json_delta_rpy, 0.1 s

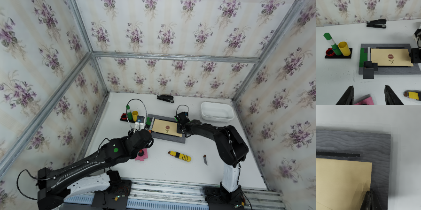R 392 -98 30, 49 -5 -87, -6 -100 2, 0. L 229 154 256, 84 -11 -53, -12 -99 1, 44. Camera -127 58 889, 65 4 -76, 7 -100 1

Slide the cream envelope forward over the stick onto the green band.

{"right": {"position": {"x": 0.4, "y": 4.5, "z": 0.0}, "rotation": {"roll": 0.1, "pitch": -0.2, "yaw": -0.1}}}
